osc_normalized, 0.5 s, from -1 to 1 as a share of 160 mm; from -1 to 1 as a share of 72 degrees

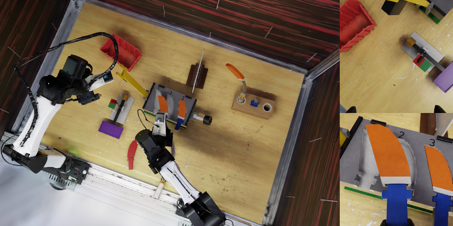R 285 -38 130, 76 12 -64, 21 -98 6, 18. L 311 234 287, 36 -18 -92, -77 -62 -18, 70. Camera 69 -144 1469, 20 7 -98, 33 -94 0

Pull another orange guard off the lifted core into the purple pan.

[-0.225, 0.334, 0.143, -0.061, -0.021, 0.471, 1.00, -0.165, -0.141, -0.274, -0.244, -0.010, -0.331, -0.53]
